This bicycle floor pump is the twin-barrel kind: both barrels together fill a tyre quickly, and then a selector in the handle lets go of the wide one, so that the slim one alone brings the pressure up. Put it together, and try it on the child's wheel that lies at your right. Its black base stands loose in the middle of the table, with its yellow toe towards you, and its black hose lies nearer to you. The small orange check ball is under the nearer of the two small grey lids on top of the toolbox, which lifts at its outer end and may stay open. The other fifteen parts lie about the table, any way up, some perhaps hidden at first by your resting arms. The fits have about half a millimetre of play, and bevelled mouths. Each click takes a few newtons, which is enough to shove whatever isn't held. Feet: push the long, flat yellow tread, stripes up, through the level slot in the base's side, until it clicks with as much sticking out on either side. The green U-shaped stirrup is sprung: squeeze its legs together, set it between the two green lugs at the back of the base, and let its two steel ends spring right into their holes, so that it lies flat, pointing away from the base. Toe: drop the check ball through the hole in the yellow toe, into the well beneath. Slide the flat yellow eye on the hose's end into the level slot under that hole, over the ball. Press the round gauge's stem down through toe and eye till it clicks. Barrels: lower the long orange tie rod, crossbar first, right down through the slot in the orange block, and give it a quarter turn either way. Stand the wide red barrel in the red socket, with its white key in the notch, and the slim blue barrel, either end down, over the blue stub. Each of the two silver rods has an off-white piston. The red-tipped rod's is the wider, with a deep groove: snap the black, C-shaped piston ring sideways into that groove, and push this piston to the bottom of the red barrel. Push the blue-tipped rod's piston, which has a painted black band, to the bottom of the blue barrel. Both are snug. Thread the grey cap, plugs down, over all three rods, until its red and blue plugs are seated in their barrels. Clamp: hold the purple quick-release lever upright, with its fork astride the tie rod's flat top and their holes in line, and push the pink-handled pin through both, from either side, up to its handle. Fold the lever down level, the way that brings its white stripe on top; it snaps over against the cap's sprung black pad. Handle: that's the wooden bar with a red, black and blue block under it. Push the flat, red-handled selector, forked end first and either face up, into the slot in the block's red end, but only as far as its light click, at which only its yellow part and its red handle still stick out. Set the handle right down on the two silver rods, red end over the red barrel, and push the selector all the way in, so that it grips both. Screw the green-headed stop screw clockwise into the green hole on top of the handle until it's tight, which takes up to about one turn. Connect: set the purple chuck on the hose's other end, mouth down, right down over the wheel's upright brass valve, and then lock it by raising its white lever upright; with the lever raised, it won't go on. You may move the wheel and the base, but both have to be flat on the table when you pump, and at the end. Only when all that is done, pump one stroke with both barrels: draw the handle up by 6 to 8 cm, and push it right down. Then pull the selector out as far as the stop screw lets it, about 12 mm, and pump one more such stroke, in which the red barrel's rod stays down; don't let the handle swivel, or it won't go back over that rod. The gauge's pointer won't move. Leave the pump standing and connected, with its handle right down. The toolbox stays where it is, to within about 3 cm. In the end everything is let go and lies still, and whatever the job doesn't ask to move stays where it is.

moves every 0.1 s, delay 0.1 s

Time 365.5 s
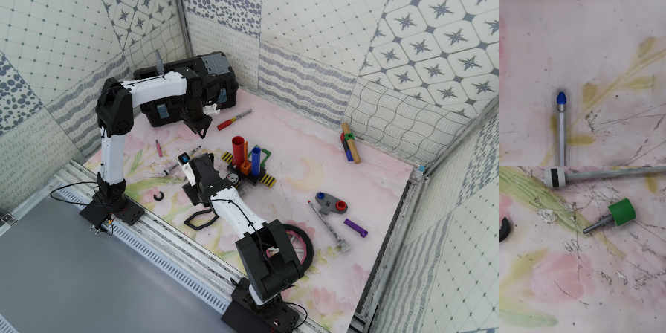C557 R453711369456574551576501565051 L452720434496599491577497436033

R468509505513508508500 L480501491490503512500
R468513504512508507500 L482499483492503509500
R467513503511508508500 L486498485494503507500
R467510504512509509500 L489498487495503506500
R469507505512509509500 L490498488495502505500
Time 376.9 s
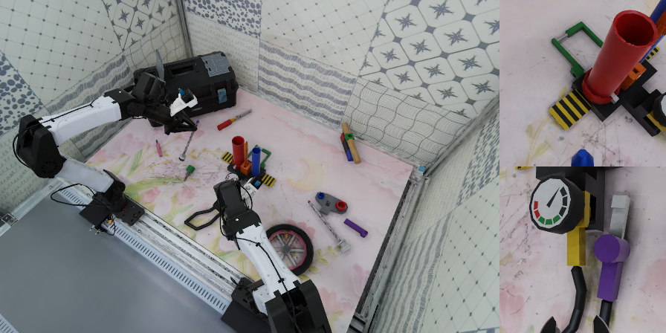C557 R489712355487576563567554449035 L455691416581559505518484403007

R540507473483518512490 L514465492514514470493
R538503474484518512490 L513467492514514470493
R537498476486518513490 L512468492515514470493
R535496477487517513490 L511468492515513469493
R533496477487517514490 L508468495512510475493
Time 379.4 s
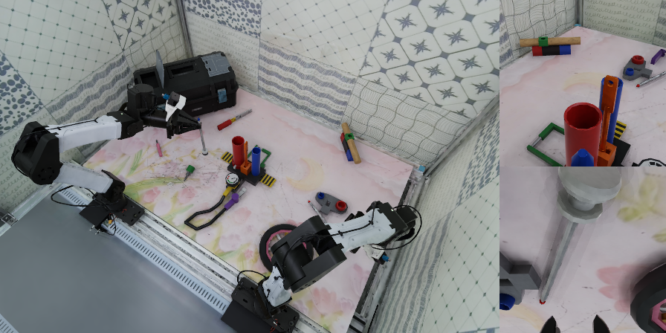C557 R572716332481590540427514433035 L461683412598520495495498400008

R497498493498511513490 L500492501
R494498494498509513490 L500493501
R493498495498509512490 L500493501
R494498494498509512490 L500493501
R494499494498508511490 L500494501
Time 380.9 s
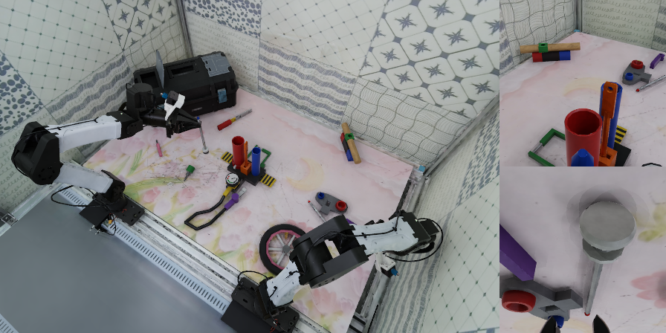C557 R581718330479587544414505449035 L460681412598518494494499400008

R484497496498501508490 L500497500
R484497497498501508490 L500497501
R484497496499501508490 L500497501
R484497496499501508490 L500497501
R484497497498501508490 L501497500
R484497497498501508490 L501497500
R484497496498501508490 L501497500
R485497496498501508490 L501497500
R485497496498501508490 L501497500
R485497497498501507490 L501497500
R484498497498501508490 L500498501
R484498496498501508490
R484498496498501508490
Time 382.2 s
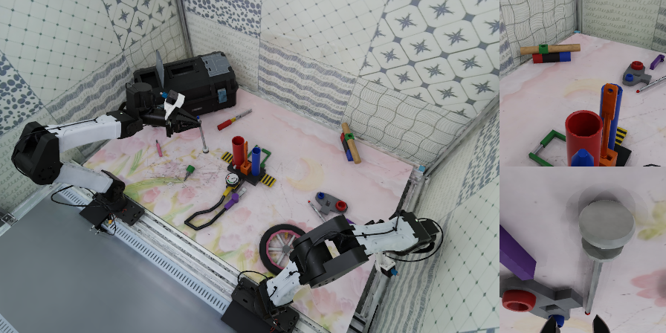C557 R580718330479587544414504450035 L461681412598518494494499400008

R484498496498501508490
R484498496498501508490
R484498496498501508490
R486498497499501507490
R489498498499501505490
R492499499500501504490
R494499499
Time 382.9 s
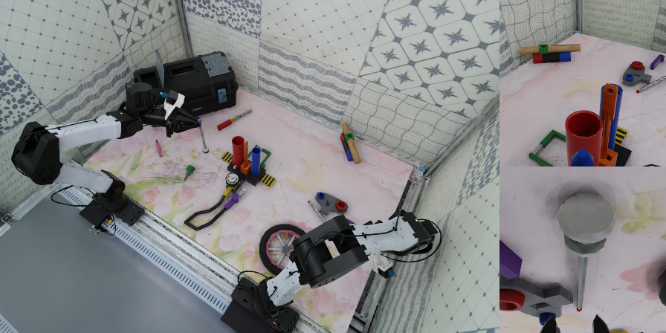C557 R578717329475587543413500450035 L461681412598518494494499400008

R494499499
R495499499
R495500499
R495500499
R496508498
R496515498
R496516498
R497518498
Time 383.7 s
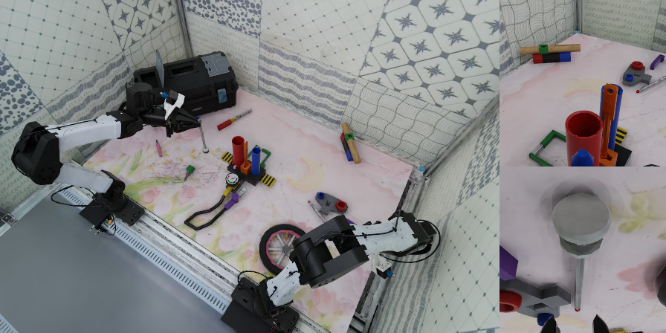C557 R577719329474586543413498450035 L461681412598518494494499400008

R500517499
R500517499
R499513499
R499512498
R499512498
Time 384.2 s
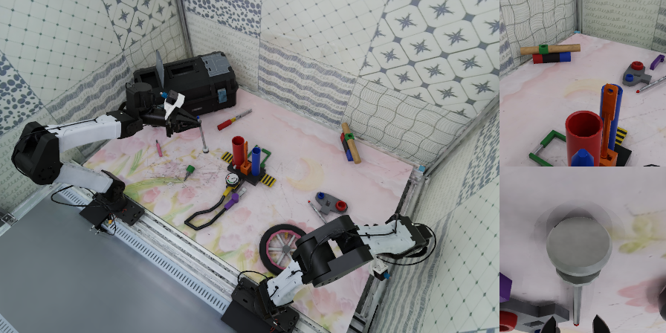C557 R577723329474586543413498451035 L461681412598518494494499400008

R498511498
R497513498
R498512499
R498511498
R498509498
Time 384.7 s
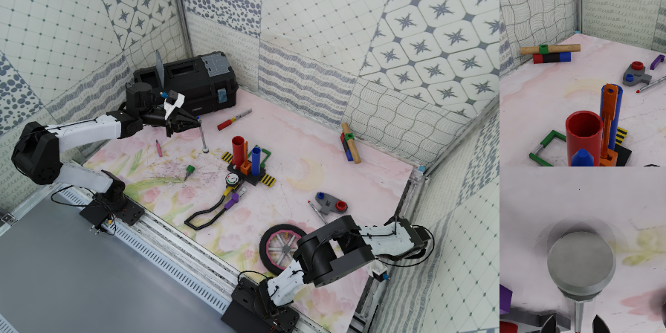C557 R578726329474586543413498451035 L461681412598518494494499400008

R497507498
R496505499
R496505499
R496505499
R496505499
R496505499
R495505498
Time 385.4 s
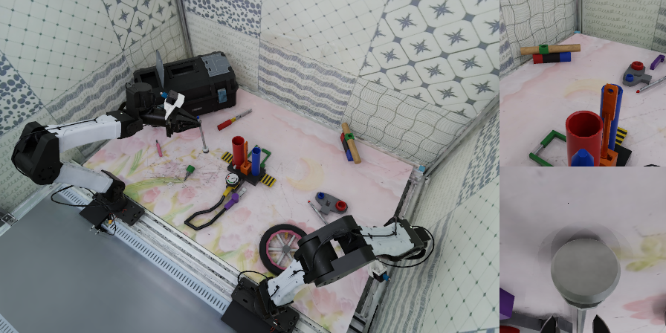C557 R578727329474586543413499451035 L461681412598518494494499400008

R496504499
R498502499
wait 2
R499503500
R499506500501500501490
R499508499
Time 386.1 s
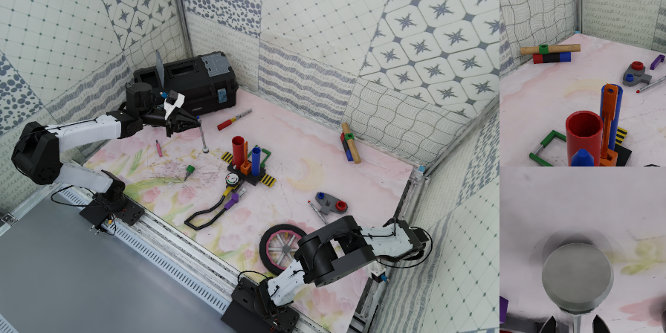C557 R577728329474586543413498451035 L461681412598518494494499400008

R499509499
R500508499
R501508499
R501508500
R500509499
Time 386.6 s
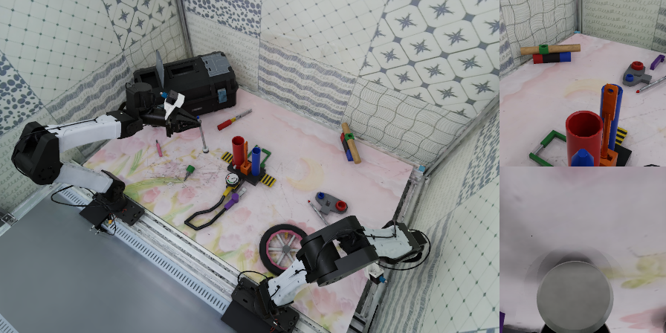C557 R577731328473586544412497452035 L461681412598518494494499400008

R500506500
R500503500
hold
hold
hold
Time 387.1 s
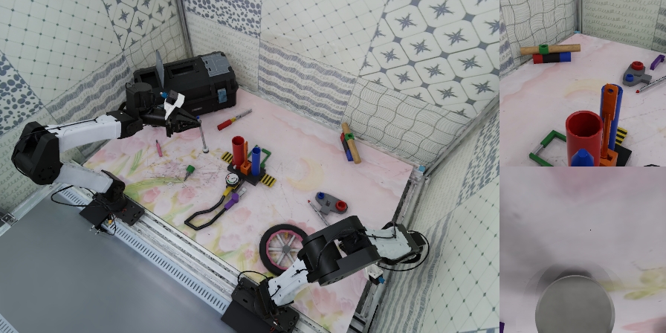C557 R577732328473586544413497452035 L461681412598518494494499400008

hold
hold
hold
hold
hold
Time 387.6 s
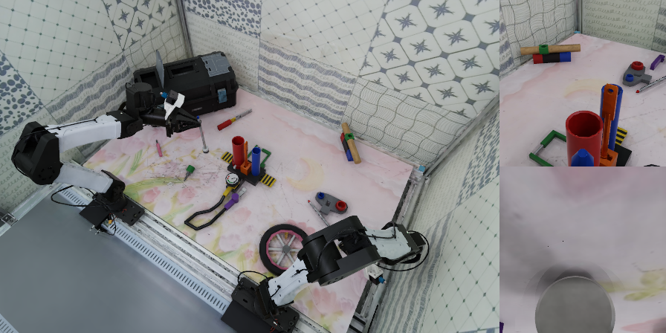C557 R577732328473586544413498451035 L461681412598518494494499400008

hold
R500503499
R500506499500500501490
R500510498
R500513496498500501490
R500511496
R501510496496500499490
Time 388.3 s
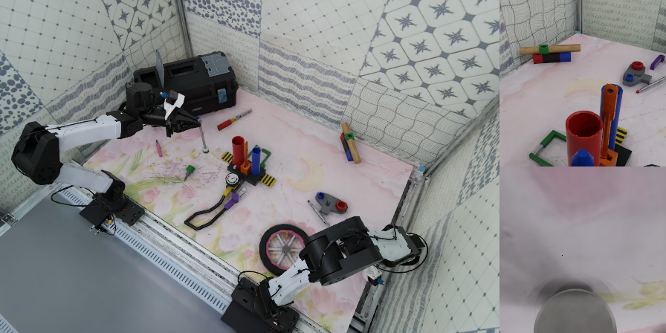C557 R577734328471585545413496451035 L461681412598518494494499400008

R502510495496499499490
R502512494495499499490
R502514493494499498490
R502517492494499498490
R502518492494499499490
R502518492493499499490
R502518491493499499490
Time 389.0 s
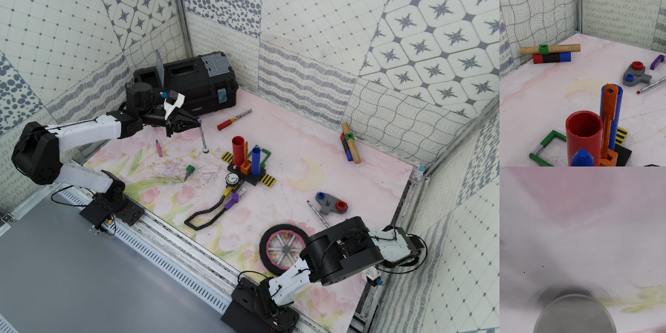C557 R576735328471585545413496452035 L461681412598518494494499400008

R502518491493499499490
R502518491493499499490
R502518492493499499490
R502518492493499499490
R502518492493499499490
R502518491493499499490
R501513494495499499490
R500508496497499500490
R500503498499500500490
R499499500500500500490
hold
hold
R500499500500500500514
R500499500500500500505
R500499500
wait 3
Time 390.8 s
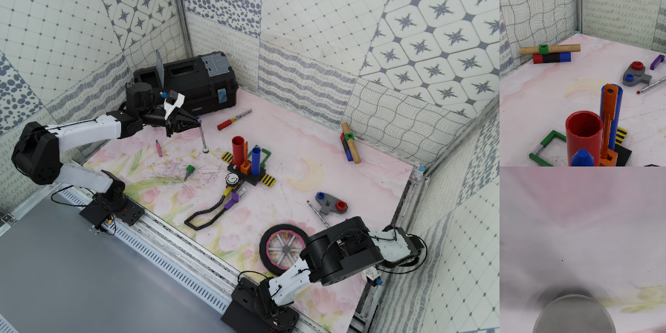C557 R576735328471585545413496452039 L461681412598518494494499400008

hold
R498495502
R497491505
R496487506
R496483507
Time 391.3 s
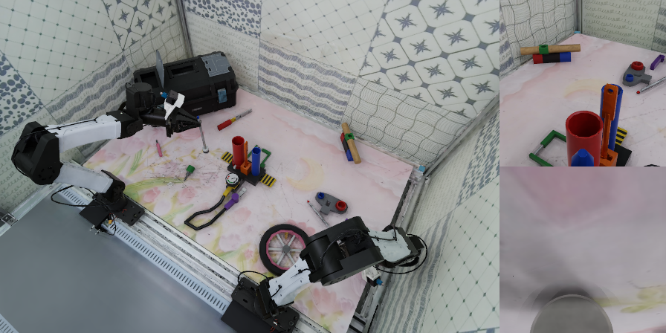C557 R576735328471584545413496452039 L461681412598518494494499400008

R496483506
R498484506
R501486504
R502488504
R502488504500500498483
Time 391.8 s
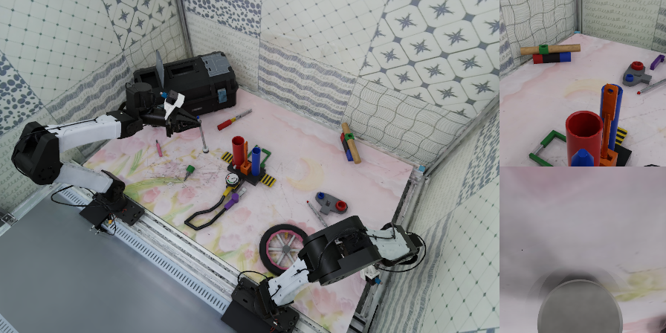C557 R575733329470584545413494452039 L461681412598518494494499400008

R502488504500500498483
R503489504500500498491
R503489504500500498492
R503488504501500498492
R504492504
R504496503
R504499501499500498490
R504502500
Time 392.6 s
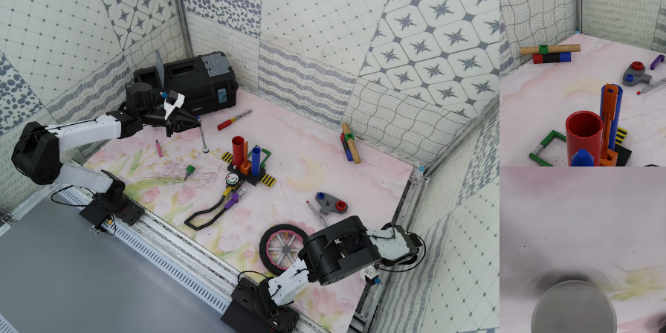C557 R575733329469584544413494451032 L461681412598518494494499400008

R504504499498500498490
R504506497496500498490
R503509496495500498490
R502511494494500498490
R501511494495500499490
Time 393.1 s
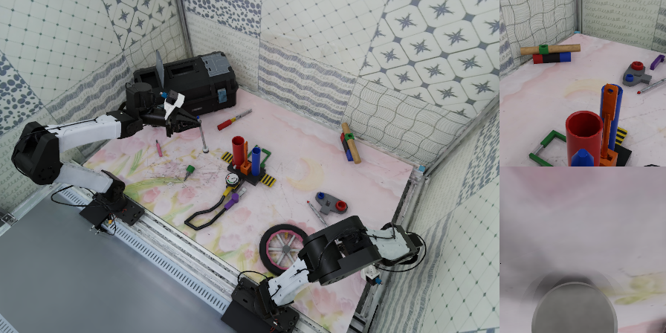C557 R575734328471585544413495451032 L461681412598518494494499400008

R501509495495500499490
R501509496495500499490
R501509496495500499490
R501509495495500499490
R501509496496500499490
R501509496495500499490
R501509496495500499490
R501509495496500499490
R501504498498500500490
R501499500501501500490
R500499500500500500514
R500500500500500500514
R500500500500500500511
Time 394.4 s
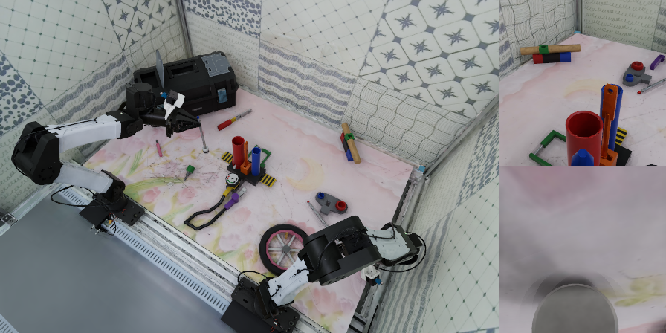C557 R575734328471585544413495452044 L461681412598518494494499400008

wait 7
R499485500
R499470500
R499453501500498499500
R500438504500496497500
R497447507500489494500
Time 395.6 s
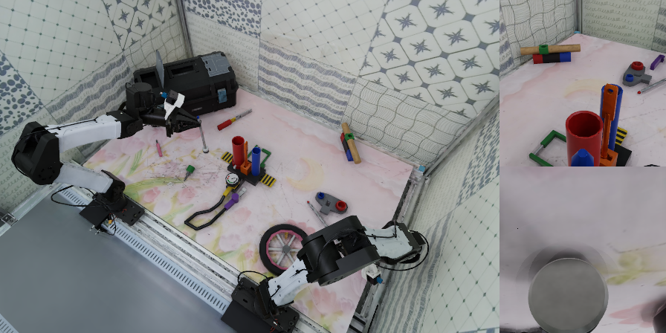C557 R576726329470585544413495451044 L461681412598518494494499400008

R490464507500483493500
R485483508498477493500
R486491508498474491500
R492491509499473489500
R495493509499473488500
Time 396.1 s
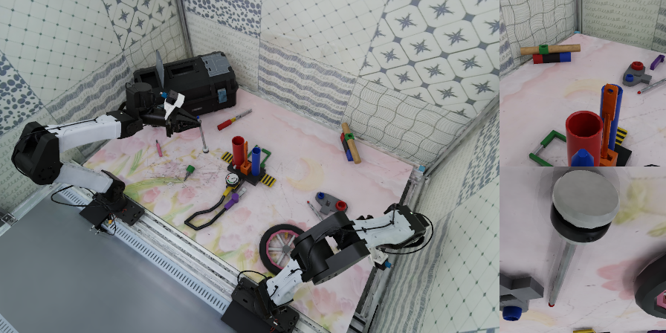C557 R572718333467587537428502431044 L461681412598518494494499400008

R496494508499473488483
R496496508499473488483
R497496508499472489490
R497497509499472489500
R498497509499472490500
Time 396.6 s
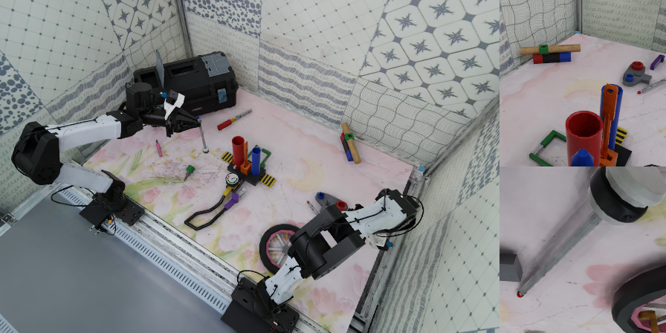C557 R570717337467590527455511411028 L461681412598518494494499400008

R497499509499472490500
R497499509499472491500
R497499509499472491500
R498498509499471491500
R498499509499471491500
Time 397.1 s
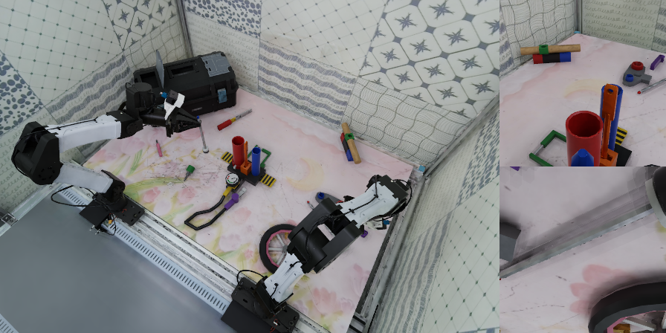C557 R567717342468593517489514402028 L461681412598518494494499400008

R498499509499471491500
R498498509499471492500
R498498509500471492500
R499498510500472492500
R498498510499472492500
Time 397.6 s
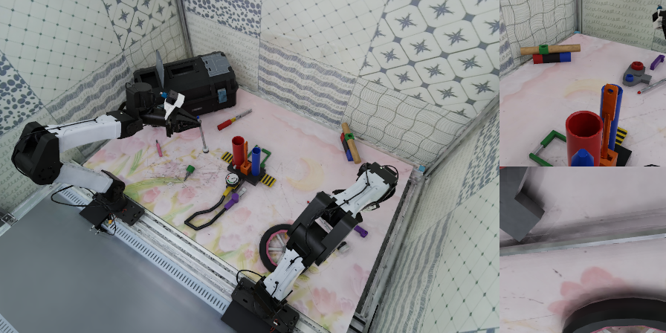C557 R564717346471595508524515404028 L461681412598518494494499400008

R498498511499471492500
R499498511499471493500
R499498510499471493500
R499498510499471493500
R498498510499471493500
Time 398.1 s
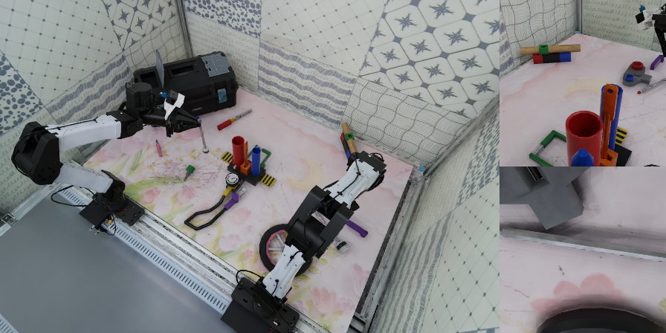C557 R562717351476597499556513418028 L461681412598518494494499400008

R498498511499471494500
R499498511499471494500
R499498511499471494500
R499497511498470494500
R499497512498470494500
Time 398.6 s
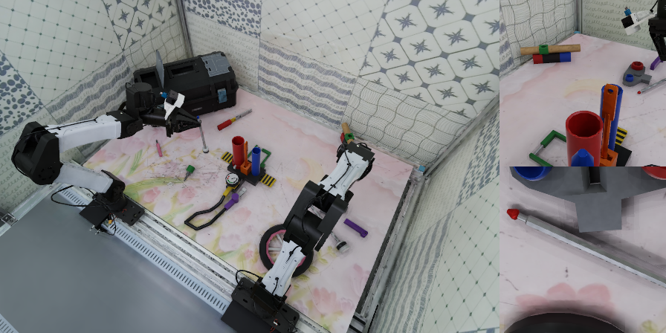C557 R560718355483598492582510443028 L461681412598518494494500400008

R499497512498470495500
R498498511498471495500
R498497510498471495500
R498497511497471495500
R499497512497471495500
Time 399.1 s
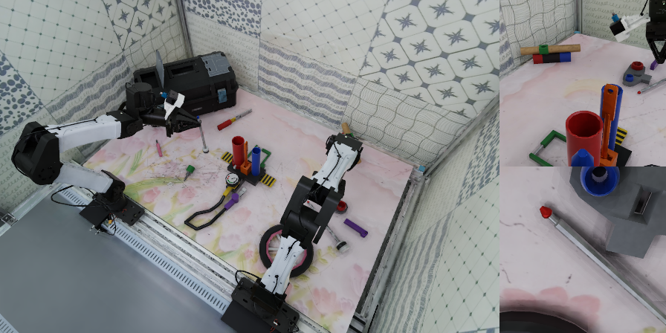C557 R557718360491599486597506475028 L461681412598518494494500400008

R499497512497471495500
R498498511497471495500
R498497511496470496500
R498497512496470496500
R501497509497478496500
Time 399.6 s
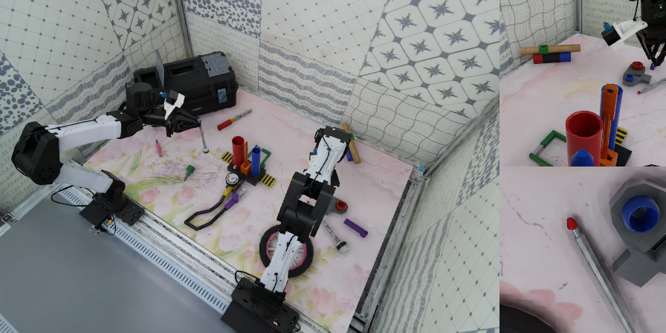C557 R555718365499598482599502510028 L461681412598518494494500400008

R500497507497480496500
R501497507497482497500
R500497508497482497500
R499497510497481497500
R498497509497480497500
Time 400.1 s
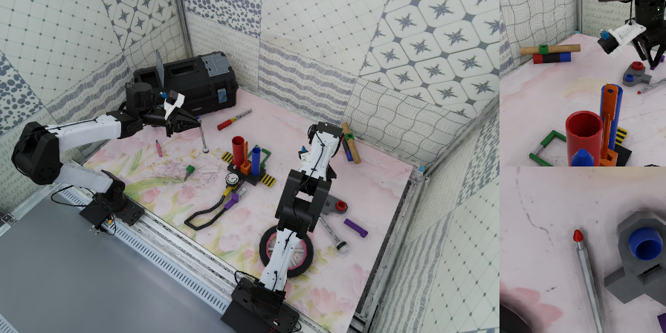C557 R554718367505598480595501532028 L461681412598518494494500400008

R498497509497480496500
R500497507497486497500
R502498505498491497500
R503498503499495498500
R503498502499497498500
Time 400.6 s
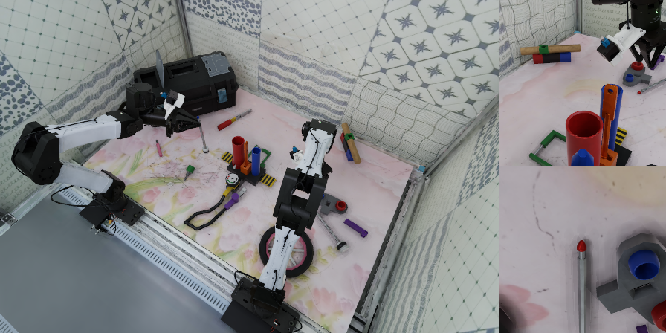C557 R553718369509597479589501546028 L461681412598518494494500400008

R502498502499498498500
R502498502
R502498502
R502498502
R502498502
R502498502
R502498502
R501498502
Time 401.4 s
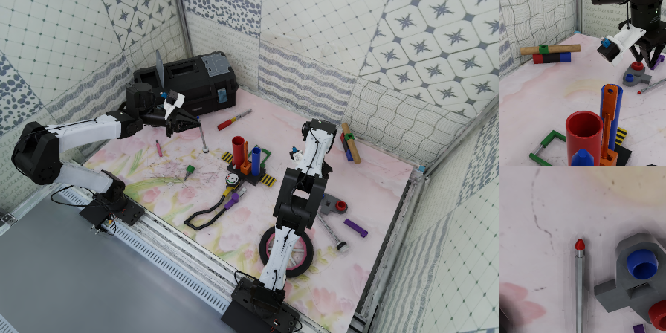C557 R553717370510597479588501547028 L461681412598518494494500400008

R500498501
hold
hold
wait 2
R502514497
R505528493
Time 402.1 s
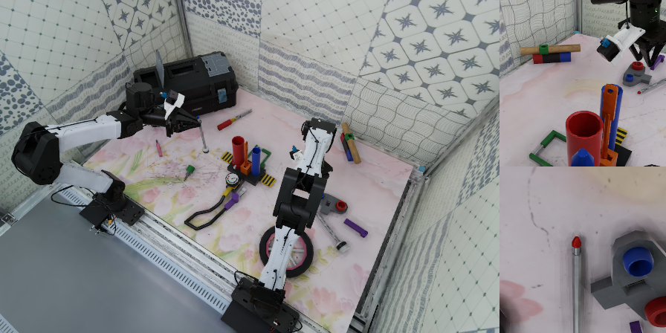C557 R553717370511597478588500548028 L461681412598518494494500400008

R507537490
R509536493
R511529499505501498500
R512525501506501497500
R510521501505501497500
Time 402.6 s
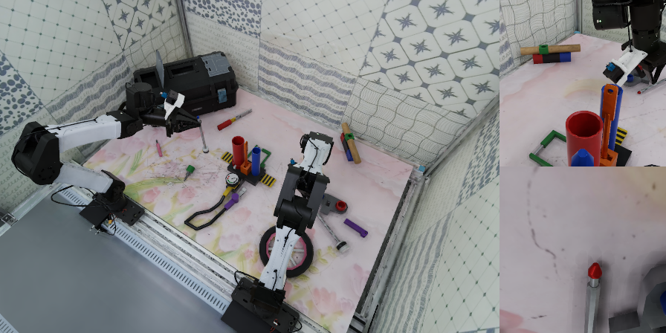C557 R554731365510596475587504549028 L461681412598518494494500400008

R509517501505501498500
R508514501504501498500
R507513500503501499500
R505512499
R504510498
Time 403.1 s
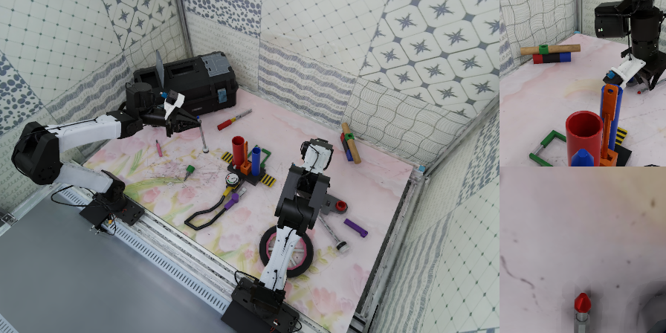C557 R555736365512597477587501549028 L461681412598518494494500400008

R504512497
R504513496
R504513495
R504512495
R503509496
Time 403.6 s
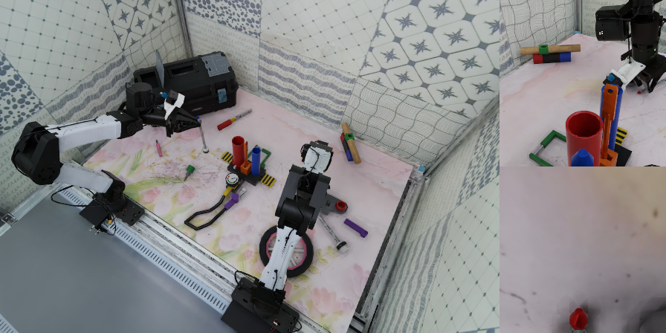C557 R556738365512597478587501549028 L461681412598518494494500400008

R503507497
R502506497
R502506496
R502506496
R502506496
R502506496
R502506496
R502505497
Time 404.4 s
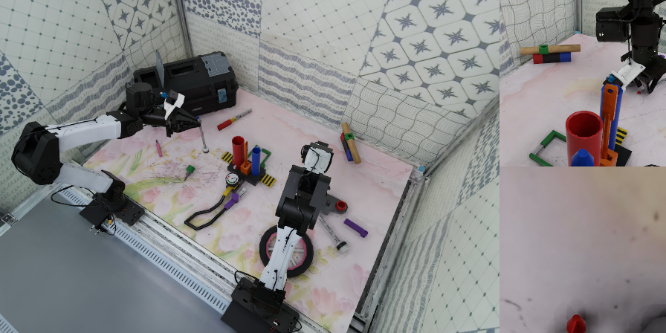C557 R556739365512597478587500548028 L461681412598518494494500400008

R501503499
hold
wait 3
R500502499
R500502499
R500502499500500500472
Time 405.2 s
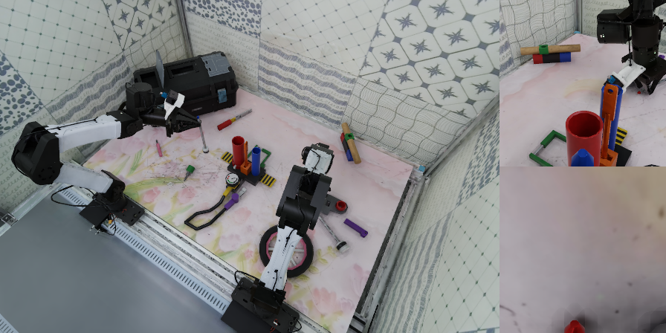C557 R556740364512597478588500548028 L461681412598518494494500400008

R500501500501500500472
R499501499500500500489
R500501499500500500493
R500501499500500500493
R500501500500500500493
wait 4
R499482499
R499463499
R499452499
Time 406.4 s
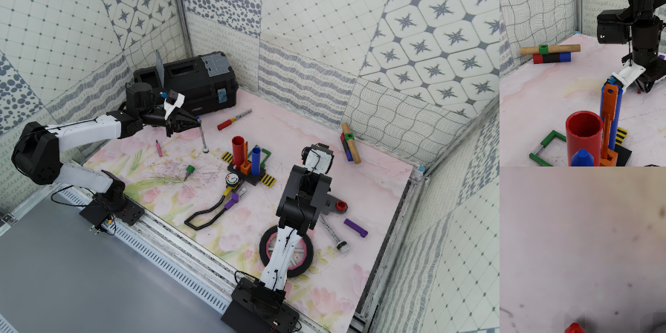C557 R556739364512597477588501548008 L461681412598518494494500400008

R500443500
R489434501508503500493
R478427500515505501493
R470421502521508502493
R465420505525510502493
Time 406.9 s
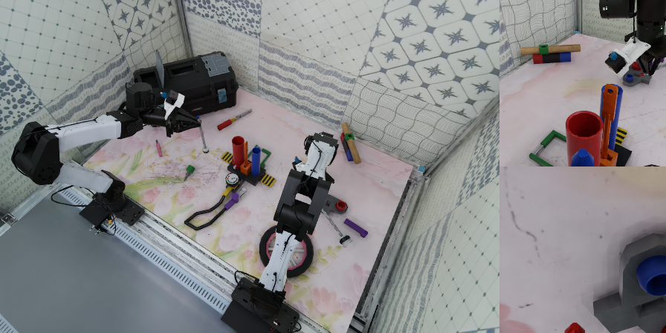C557 R555720365512598487589495545008 L461681412598518494494500400008

R461426505525511504493
R460431505524511505493
R461433504524512505493
R463430506525512505493
R464425508528512504493
